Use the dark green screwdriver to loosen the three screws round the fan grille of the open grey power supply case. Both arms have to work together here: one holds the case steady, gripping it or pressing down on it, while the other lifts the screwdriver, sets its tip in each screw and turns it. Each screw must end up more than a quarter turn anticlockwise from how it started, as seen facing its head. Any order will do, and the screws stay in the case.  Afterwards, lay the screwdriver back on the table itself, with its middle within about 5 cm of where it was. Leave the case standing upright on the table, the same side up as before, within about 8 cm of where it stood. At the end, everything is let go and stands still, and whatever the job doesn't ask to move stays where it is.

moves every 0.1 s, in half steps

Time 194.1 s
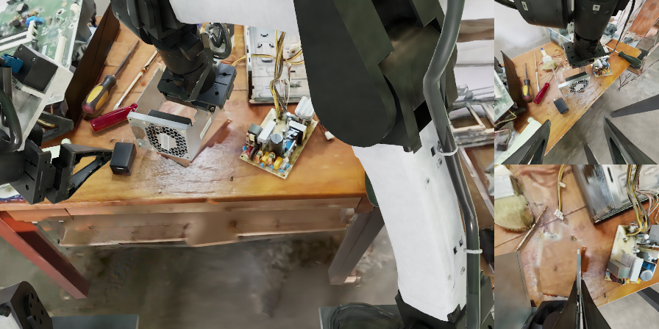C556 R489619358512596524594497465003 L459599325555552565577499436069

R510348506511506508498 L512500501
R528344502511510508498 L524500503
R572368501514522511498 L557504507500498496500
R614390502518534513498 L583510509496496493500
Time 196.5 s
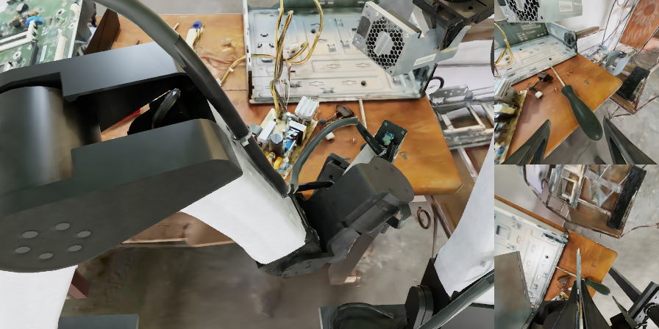C556 R577596372518598506545497411003 L555625330552542574581501442069

R506474504509504500498 L514490506503494496500
R505478502508502498498 L512494505504496498500
R503482501506502499498 L513494504
R502484499 L512494505
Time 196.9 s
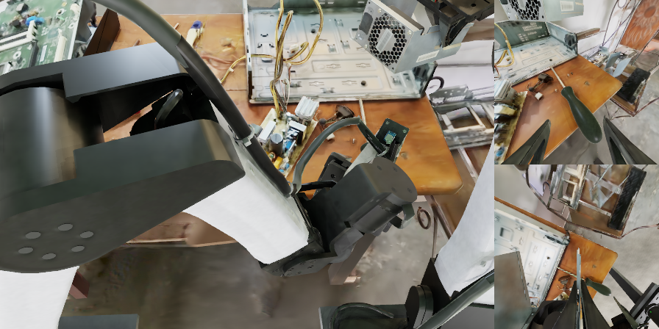C556 R578596372518598507545498411003 L555625331552541575582501443069

R502484499 L509496504
R500484500 L505498502
R500486500
R500490500
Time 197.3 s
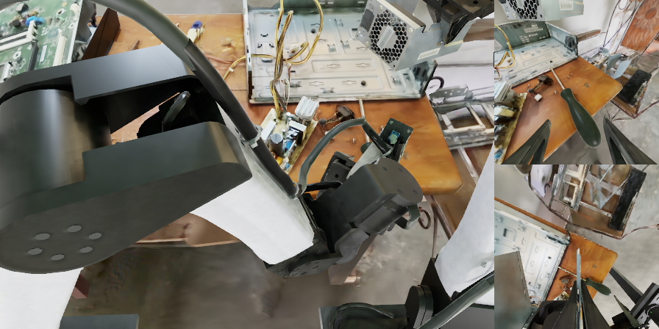C556 R578594372519598509545500411003 L556624331551540576583501444069

R500496500
hold
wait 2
L507510501
L513520500
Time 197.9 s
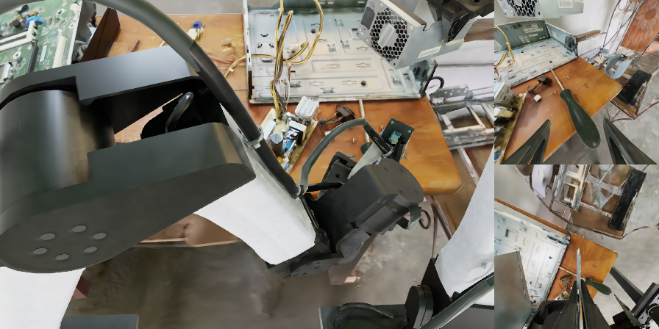C556 R578593372519598510544500410003 L557625331551540576583501444069

L517536498
L518544495
L513544498
L506538499
